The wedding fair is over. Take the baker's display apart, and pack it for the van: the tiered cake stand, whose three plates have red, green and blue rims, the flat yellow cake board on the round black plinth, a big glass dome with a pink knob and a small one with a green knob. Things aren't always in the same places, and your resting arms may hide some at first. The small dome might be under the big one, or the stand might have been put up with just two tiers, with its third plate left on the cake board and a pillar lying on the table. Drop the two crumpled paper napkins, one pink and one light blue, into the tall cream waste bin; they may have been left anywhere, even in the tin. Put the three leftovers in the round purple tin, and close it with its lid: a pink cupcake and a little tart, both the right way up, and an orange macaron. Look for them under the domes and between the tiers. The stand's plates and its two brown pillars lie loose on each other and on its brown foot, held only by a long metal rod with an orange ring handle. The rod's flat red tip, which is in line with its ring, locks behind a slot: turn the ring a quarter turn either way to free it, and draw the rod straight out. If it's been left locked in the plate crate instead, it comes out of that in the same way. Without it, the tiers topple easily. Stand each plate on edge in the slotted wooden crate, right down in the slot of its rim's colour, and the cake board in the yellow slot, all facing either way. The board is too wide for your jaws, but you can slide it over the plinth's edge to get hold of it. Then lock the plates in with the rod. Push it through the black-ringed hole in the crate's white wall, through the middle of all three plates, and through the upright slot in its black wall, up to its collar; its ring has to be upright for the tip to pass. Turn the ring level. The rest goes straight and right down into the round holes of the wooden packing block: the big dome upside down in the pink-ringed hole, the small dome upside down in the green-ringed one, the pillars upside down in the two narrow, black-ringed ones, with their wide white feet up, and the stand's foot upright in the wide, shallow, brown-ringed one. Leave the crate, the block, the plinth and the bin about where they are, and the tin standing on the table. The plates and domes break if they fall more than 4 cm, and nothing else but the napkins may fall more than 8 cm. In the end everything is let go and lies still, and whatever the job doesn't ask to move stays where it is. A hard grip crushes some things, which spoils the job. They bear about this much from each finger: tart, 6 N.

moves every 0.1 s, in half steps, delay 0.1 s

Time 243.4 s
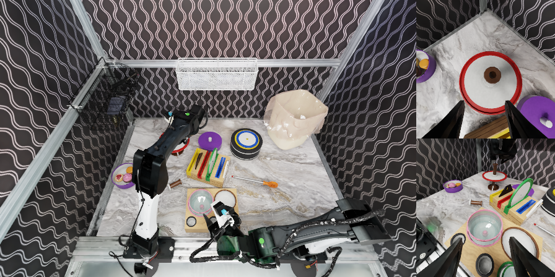C551 R499678305446534577582500557066 L455677395451576542564499577057

L496474509507498512500
L496474507507498512500
L496474509507498512500
L497472515508498510500
L499474513508498510500
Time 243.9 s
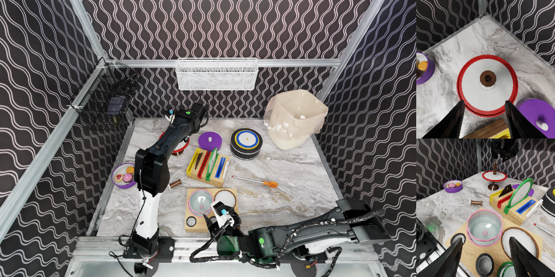C551 R499678305446534577582500557066 L455676398450575544564497577057

L497476508505498510500
L496478502503498509500
L494480498503498509500
L494482494502498511500
L494482494501498510500
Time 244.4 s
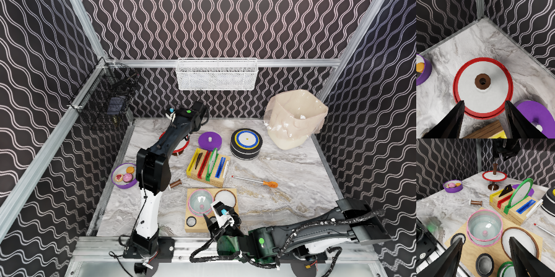C551 R499678305446534577582500557066 L456675400450574545564496577057

L494484494501498510500
L496484495502500508500
L499492494500500507500
L500496496
L499498497
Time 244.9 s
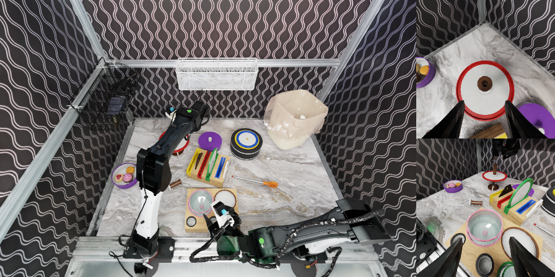C551 R499678305446534577582500557066 L455673399446571545563499577057

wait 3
L497504505
L492512509
L481526519
L477538525
L476538523
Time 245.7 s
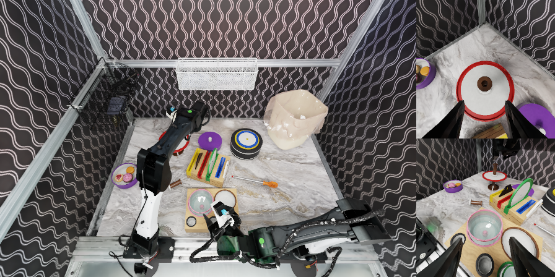C551 R499678305446534577582500557066 L454675400446571546564499577057

L476536523
L483534522
L484536521
L484534518
L485534516
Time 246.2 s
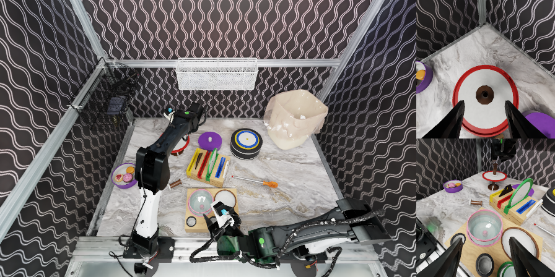C551 R499678305446534577582500557066 L450678403445570546563499578057

L486534515
L489534514
L489536514
L491532511
L493530507
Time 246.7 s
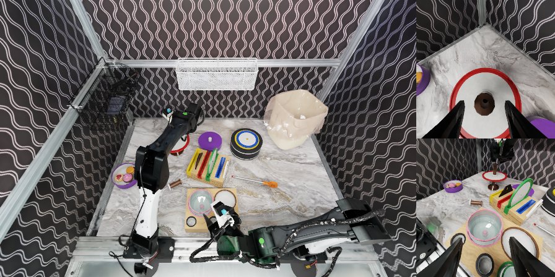C551 R499678305446534577582500557066 L448680405445569546563499578057

L496526507497502493500
L497524505497502493500
L497522505497502493500
L498522503496502495500
L499518502
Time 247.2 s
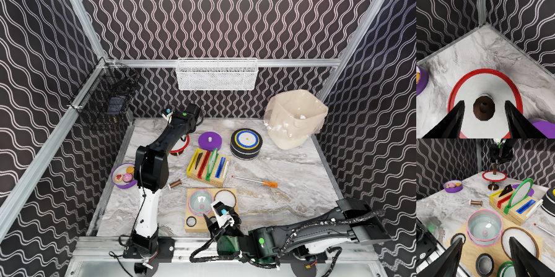C551 R499678305446534577582500557066 L448682406445570546563499577057

L502512501
L503508502
L502504501
hold
hold
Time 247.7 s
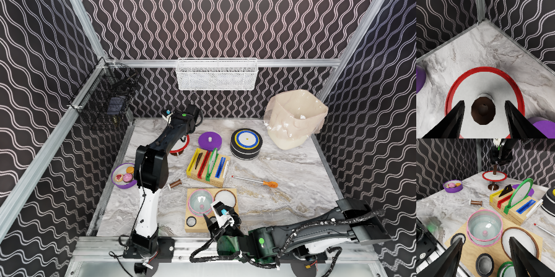C551 R499678305446534577582500557066 L448683406447571546564499577057

hold
R508494510496492507500 L498498499500500500476
R516490520492486512500 L498498499500500500476
R525484531487474520505 L500498500500500500460
R527476539484466528505 L500498500500500500466
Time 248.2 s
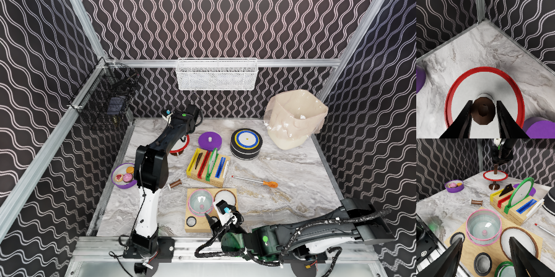C551 R503677307442534574580505560068 L448683406447571546564499577029

R519474536482458531506 L500486500500500500472
R510472528484452532500 L500472500500500500472
R502472523484446532500 L500452500500500500472
R498474518487442532500 L500436500
R491472513486440534506 L500436493
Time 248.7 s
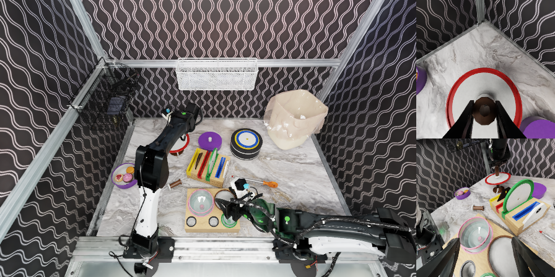C551 R512674321426531560567527569073 L448679407447571546564497577029

R486470507487438535506 L500444486497500498490
R477470502488440533500 L502458475493498493490
R469472499492444531500 L508462469491498485490
R458478492495452526500 L514470457488498474490
R453472491499462523500 L519476445487498465490
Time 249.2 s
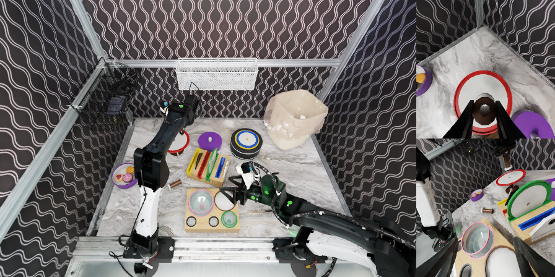C551 R512674329411525538546545577078 L450670405452575546564495577029

R438466496503472521500 L524482432485496457490
R426460507507482519500 L530472424488496449490
R440454509510490518500 L536460418493494445490
R462452504511492516500 L536458414492494442490
R483454501509496515500 L539468413490494441490
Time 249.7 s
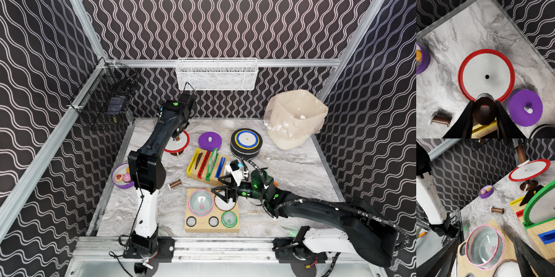C551 R503676329407523528536548580078 L454670394473590536560487579029

R488460504509496513500 L543480416489496440490
R489464502507496512500 L544488417487496439490
R489464502507496512500 L548486422490496439490
R491472503505498510500 L551480428492496438490
R494484501503498507500 L553478432495496437490
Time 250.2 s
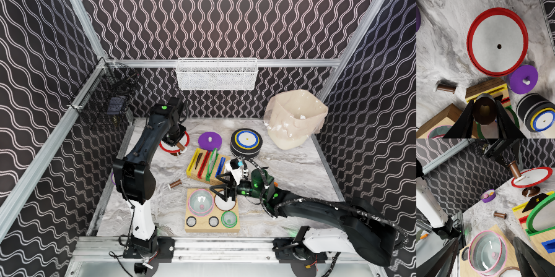C551 R501671330406517529533547581078 L459672378503597523551479583029

R497496498 L554478435495496437490
L554480435495496437490
L555480438495496437490
L556482436495496435490
L557480437495496435490
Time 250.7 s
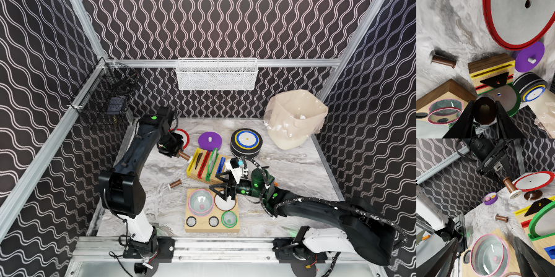C551 R501670330405516528532548582078 L465674365533593515539471587029

L557480437495496435490
L558476440495496435490
L558476440495498435490
L555476440496498433490
L555476440494498432490
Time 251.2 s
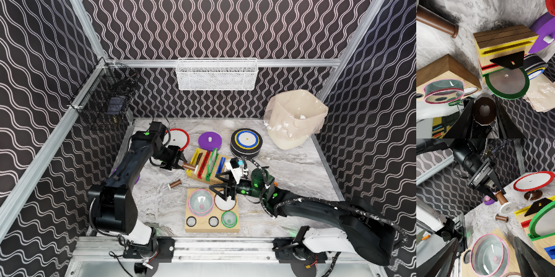C551 R501670330405516528532548582078 L472677352562578510526468591029

L553474444495498435490
L550470452496498440490
L544466462499498447490
L534462477500500460490
L528464482501500465490
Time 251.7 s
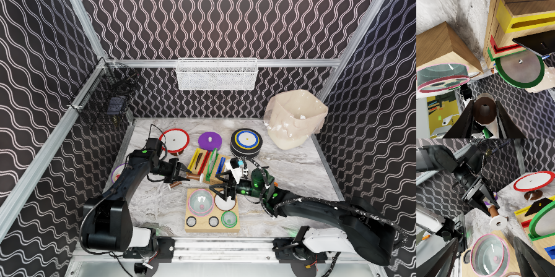C551 R501670330405516528532548582078 L477679342580559508514469594029

L525466483502500468490
L523472475499500468490
L522470476498500470490
L520470480500502471490
L520470480498502473490
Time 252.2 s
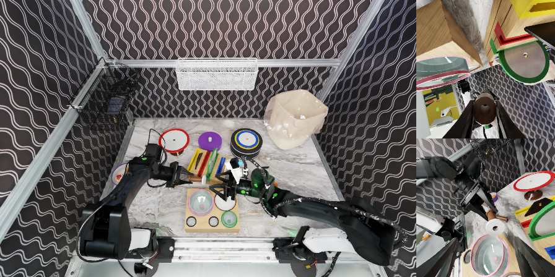C551 R501670330405516528532548582078 L479679339586551508509468594029

L520472477497502472490
L516470482499502476490
L514468485500502478490
L513468491501502484490
L511470490500502486490
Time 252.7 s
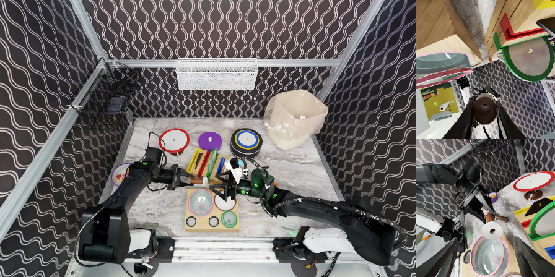C551 R501670330405516528532548582078 L481679338589545508507469595029

L511472490500504486490
L509472489500504486490
L508476491500504488490
L507482493500502493490
L503490495
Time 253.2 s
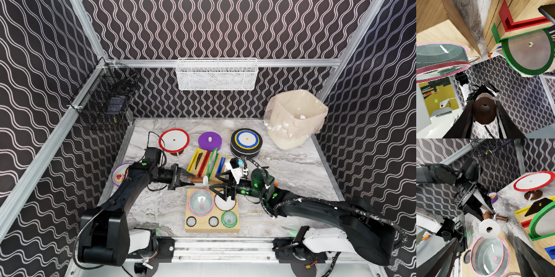C551 R501670330405516528532548582078 L481676337591541508506468595029

L502496497
hold
hold
hold
R488504504
R477508506
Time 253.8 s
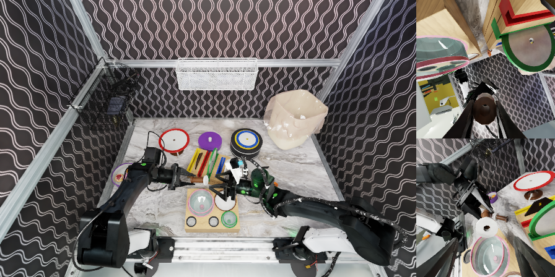C551 R501671330405517528532548582078 L482675336591540508506468595029

R467508510
R468496513
R471484515507504507500
R476478515509504508500
R479478515507504507500
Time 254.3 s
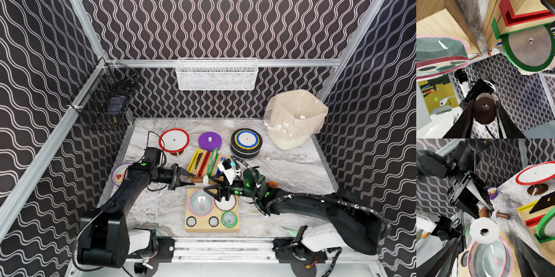C551 R495675330405520526532548581078 L482675336591540508506468595029

R481480514507504507500
R482482512506504509500
R482484512505504508500
R486484510506502506500
R492480509505502508500
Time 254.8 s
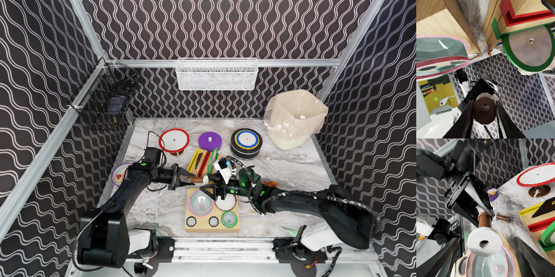C551 R491676332406520526533548581078 L482675336591540508506469595029

R496480507505502508500
R498484506506502506500
R498484506506502506500
R498484506506502506500
R498486506504502505500
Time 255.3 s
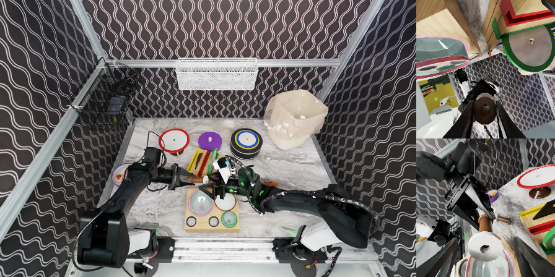C551 R491675332405519526532548582078 L482675336591540508506469595029

R500490504
R500494504
R501496503
hold
hold
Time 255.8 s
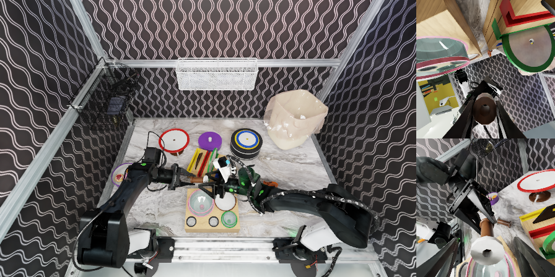C551 R491673332405517527532547582078 L482676336591540508506469595029

R500500500500502500464
R500500500500502500464
R500502500500500500480
hold
hold
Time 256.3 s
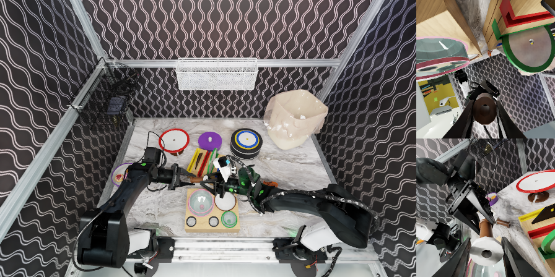C551 R491673333405517528533547582043 L482676336591540508506469595029

hold
R499502497500500500460
R499502497500500500460
R499500497500498500460
R500500496500498500460
R500500496500498500460
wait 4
L499500502501500498525
L500500500501500498525
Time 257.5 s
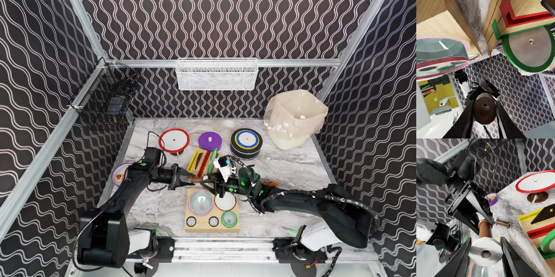C551 R491673333406517529533547582040 L482676336591540508506469595032

L500500500500500500521
hold
hold
hold
L491496499
L479492499
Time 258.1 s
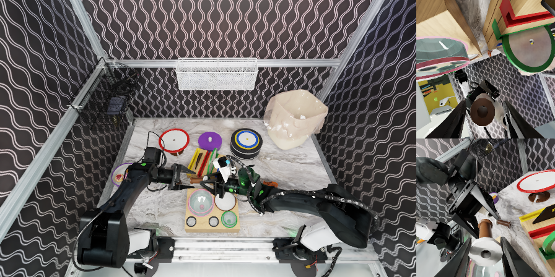C551 R490673333405517528532547582040 L482676336591540508506469595053

L464484496
L453474498
R514500497499502497490 L449468494
R527496491499502494490 L450468485499506494500
R540494478495502485490 L458472480497508493500
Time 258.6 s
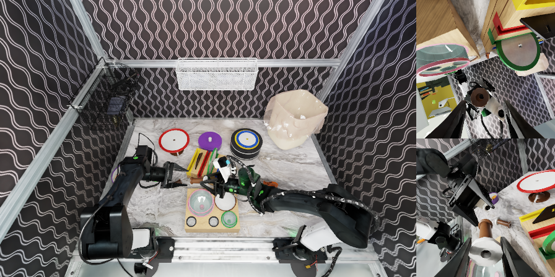C551 R491672332405516528532547582040 L472673338590542511504467594053

R547494471495502475490 L466476483497508493500
R544506464491504459490 L465486492499506494500
R538520460487504446490 L458496502499504497500
R529526459483506437490 L453514515501502498500
R528526461486508434490 L451530521502504501500
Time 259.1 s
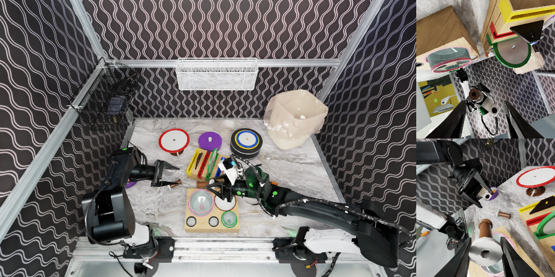C551 R497666324409532526539544581040 L463672340591541511504467594053

R531532463485508431490 L450546522502506504500
R534536465485510431490 L449554524504506505500
R534538477489508443490 L461542516504506505500
R531544477489508443490 L462548514505506503500
R531546475488510437490 L461556516508506503500
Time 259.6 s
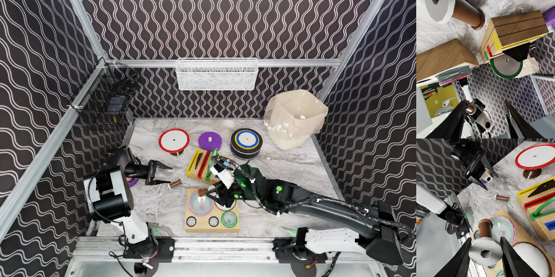C551 R499665317423558525552536578040 L454682345590541510505465594053

R526534479490508449490 L465548513506504502500
R527526477490508449490 L477530506504504500500
R532530476489510443490 L490508501503506502500
R525532469488510437490 L496502500
R528534464487510435490 L497502498
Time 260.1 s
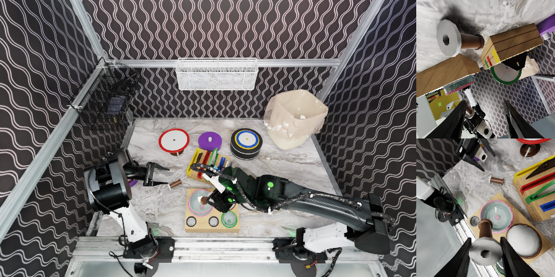C551 R497666311441578522561524576040 L451688347590541511506461592053

R537542464488510430490 L496502495
R543546466487512428490 L496502495
R544550469490510431490 L499500494
R547554471491510437490 L500498493
R549558479494508446490 L502498494
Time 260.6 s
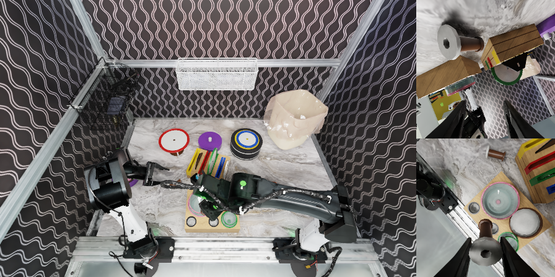C551 R496671304470594516567509573040 L450688347590542509508462592053

R545556486495508456490 L499498497
R539540494499506468490
R534534498501504477490
R532536499501504479490
R531542501501502479490
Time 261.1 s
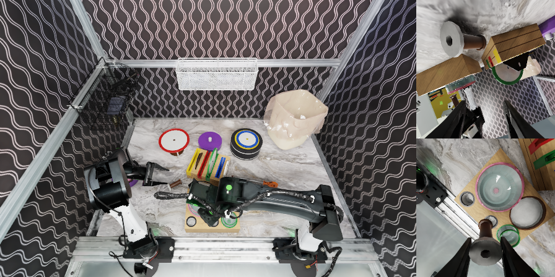C551 R498677302481597515570503572040 L450688346591542509508464593053

R528542501502502482490
R525538502501502484490
R523536501503502485490
R523532501503502485490
R523532501503502485490
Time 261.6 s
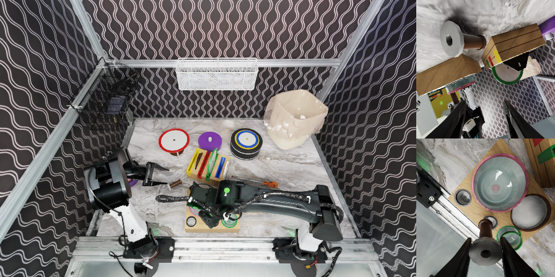C551 R498681302482597515570502572040 L450688346591542509508464593053

R523526501503502485490
R525522502503502485490
R525518502503502485490
R527518503501502484490
R528518501501502484490
